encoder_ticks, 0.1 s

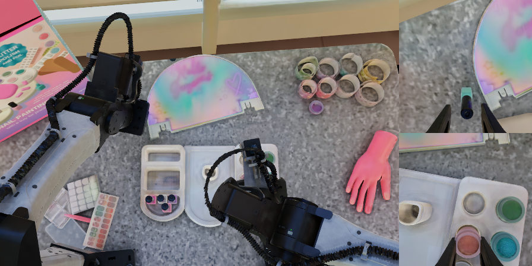R joints 62 52 24 -45 25 53, 142 -111 59, 50 5 -86, 10 -100 0, 27. L joints -20 90 51 -32 0 -2, 311 118 60, 32 -11 -94, -32 -95 0, 36. Camera 56 -4 815, 25 -2 -97, -9 -100 0
2757,2637,2326,1536,2331,2647,27,1820,3071,2632,1689,2043,2030,36

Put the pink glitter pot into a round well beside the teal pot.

2757,2636,2325,1536,2331,2647,23,1819,3071,2630,1686,2043,2029,33
